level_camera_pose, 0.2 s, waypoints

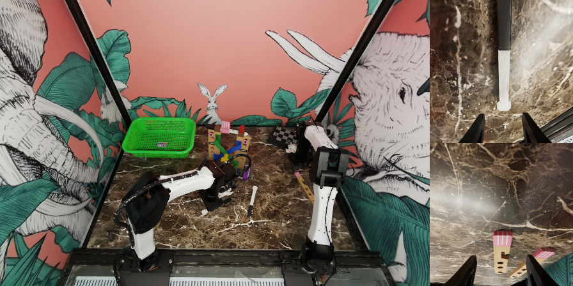R 434 829 529, 9 97 -25, 96 -2 29, 55. L -17 806 324, -8 100 -4, 49 0 -87, 42. Camera 879, 1 77 64, 100 -1 0
R608707382509597475596498529055 L496702331492600496549500413042

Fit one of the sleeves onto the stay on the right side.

R609706382508596475597498525056 L496702331491599495549500413042
